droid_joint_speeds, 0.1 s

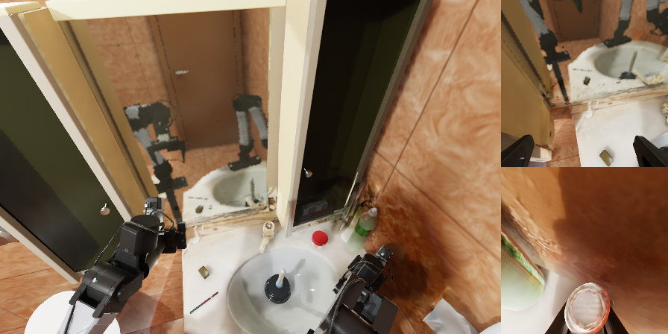R joints -45 87 20 39 8 3, 248 -501 67, 52 -70 -48, -80 -60 1, 26. L joints -23 53 67 -48 -19 -13, 280 176 316, 84 1 -54, 0 -100 -1, 92. Camera -69 -60 895, 71 -1 -71, -3 -100 -1

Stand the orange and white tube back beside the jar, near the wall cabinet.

[-0.02, -0.44, 0.13, -0.56, -0.01, 0.00, 0.79, 0.00, 0.00, 0.00, 0.00, 0.00, 0.00, 0.00]
